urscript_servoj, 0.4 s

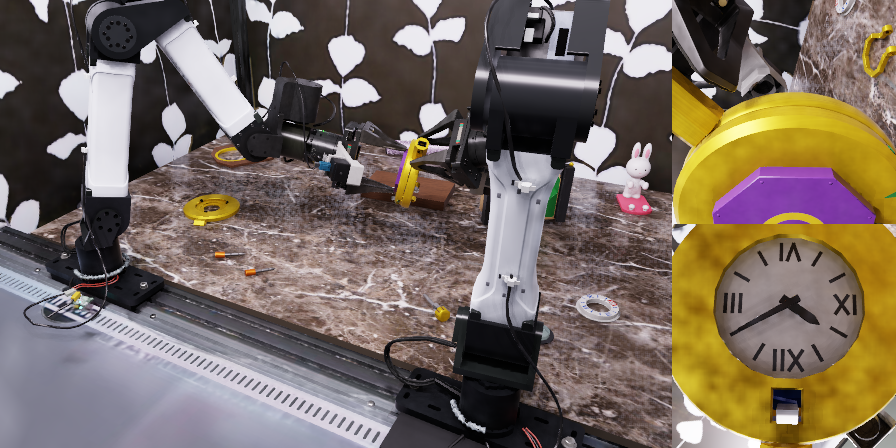R joints 9 82 49 -17 -68 93, 284 -103 197, 10 95 -28, -80 -9 -60, 43. L joints -35 102 43 45 36 89, 313 -43 146, 29 -94 -20, -22 14 -96, 66. Camera -500 -400 527, 76 44 -48, 49 -87 -1
servoj([0.1546, 1.4347, 0.8560, -0.2908, -1.1846, 1.6304]) # right
rq_move(138) # right
servoj([-0.6186, 1.7742, 0.7511, 0.7918, 0.6317, 1.5566]) # left
rq_move(76) # left

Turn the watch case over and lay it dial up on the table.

servoj([0.1552, 1.4347, 0.8537, -0.2892, -1.1842, 1.6306]) # right
rq_move(237) # right
servoj([-0.6186, 1.7742, 0.7511, 0.7915, 0.6302, 1.5561]) # left
rq_move(114) # left
